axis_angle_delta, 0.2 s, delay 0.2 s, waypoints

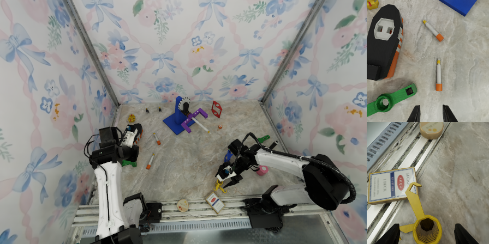R 113 -96 71, -32 63 -71, 89 46 1, 59. L 228 324 213, 54 -14 -83, -24 -97 1, 24. Camera -123 113 859, 62 -3 -78, -5 -100 1

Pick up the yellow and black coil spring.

right position: -0.1 -0.1 -0.7; rotation: -0.64 0.36 -0.68 1.4; gripper: 6.0
left position: 0.0 0.0 0.0; rotation: -0.28 -0.05 0.96 0.5; gripper: 2.4
